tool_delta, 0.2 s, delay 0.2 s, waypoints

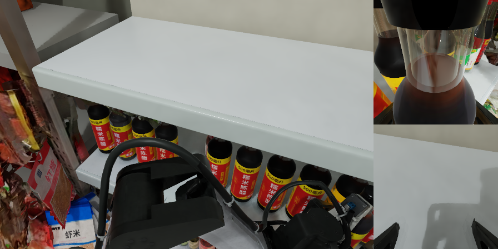R 375 219 349, 14 52 84, 99 -2 -16, 92. L 342 506 276, 88 22 43, 44 0 -90, 86. Camera 638, 0 64 77, 100 0 0

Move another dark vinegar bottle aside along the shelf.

R500500500500500500500 L498476430501500500501
